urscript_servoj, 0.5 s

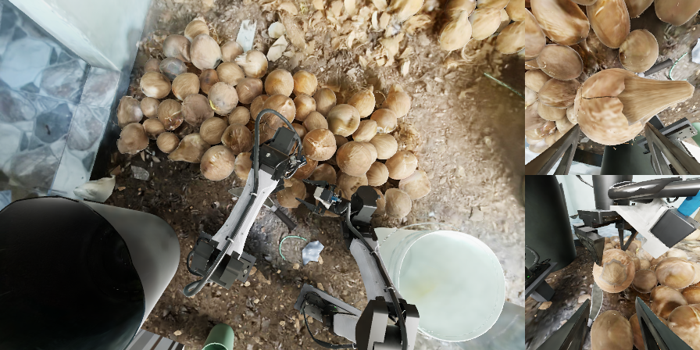R joints 19 109 56 17 -68 -33, 339 76 266, -2 98 -21, 100 2 -1, 58. L joints -2 105 92 -78 1 44, 335 200 268, -2 0 -100, -71 -71 1, 82. Camera 257 184 1045, 9 4 -100, 44 -90 0
servoj([0.3370, 1.9055, 0.9855, 0.2930, -1.1810, -0.5755]) # right
rq_move(94) # right
servoj([-0.0344, 1.8305, 1.5989, -1.3635, 0.0093, 0.7601]) # left
rq_move(27) # left

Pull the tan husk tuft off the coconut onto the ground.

servoj([0.4279, 1.9598, 1.0413, 0.4005, -1.1020, -0.4501]) # right
rq_move(114) # right
rq_move(72) # left
